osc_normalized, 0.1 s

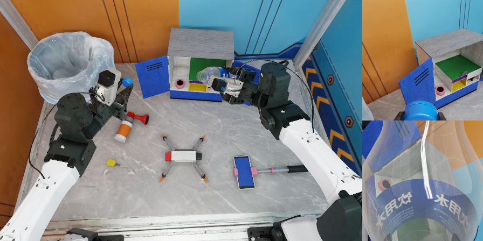R 450 -132 288, 76 57 -32, 56 -31 77, 54. L 406 155 326, 86 -50 -13, -51 -85 -13, 30. Camera 2 18 860, 47 -3 -88, -5 -100 0

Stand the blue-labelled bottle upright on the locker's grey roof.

[0.009, -0.009, 0.022, 0.047, 0.017, -0.021, 0.68, 0.030, 0.043, 0.018, -0.004, 0.014, 0.014, 1.00]
